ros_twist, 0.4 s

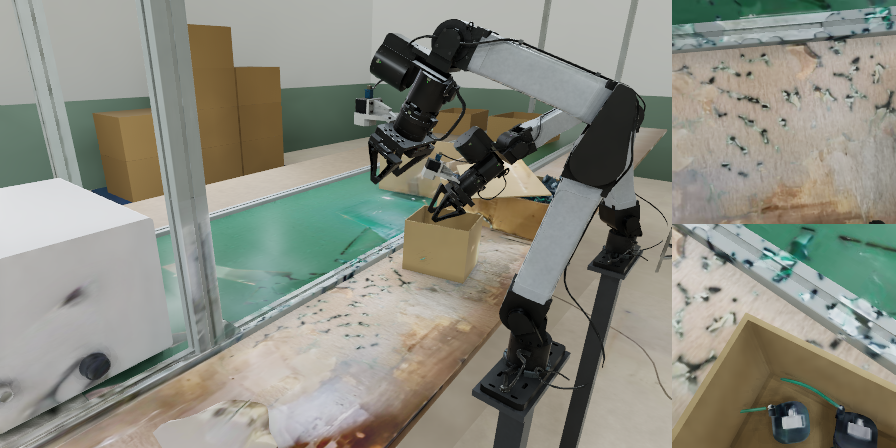R 352 47 149, 53 47 -71, 65 -76 -1, 66. L 275 355 322, 48 -2 -88, -1 -100 2, 62. Camera -184 967 513, 65 -67 -36, -72 -69 0

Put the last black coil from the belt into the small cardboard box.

right_twist: {linear: {x: 0.023, y: -0.150, z: 0.080}, angular: {x: -0.17, y: 0.19, z: -0.19}}
right_gripper: {position: 0.090}
left_twist: {linear: {x: 0.000, y: 0.000, z: 0.000}, angular: {x: 0.00, y: 0.00, z: 0.00}}
left_gripper: {position: 0.062}
